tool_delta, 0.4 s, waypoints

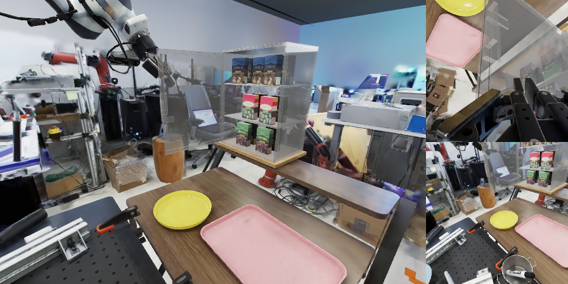R -146 29 715, 59 79 -19, 28 2 96, 9. Camera 427, 0 32 95, 100 0 0

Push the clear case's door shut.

R455454540487500486501
